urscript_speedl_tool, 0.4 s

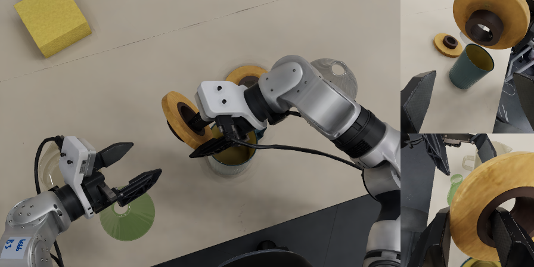R -11 740 190, -79 51 -34, -30 17 94, 33. L -87 757 171, 78 25 57, 61 -50 -62, 74. Camera 925, 0 96 27, 100 0 0

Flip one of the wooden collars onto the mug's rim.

speedl(in_tool([-0.009, 0.001, -0.007, -0.11, -0.67, -0.17]), a=5) # right
rq_move(255) # right
speedl(in_tool([-0.041, -0.005, -0.039, 0.23, -0.59, 0.35]), a=5) # left
rq_move(31) # left
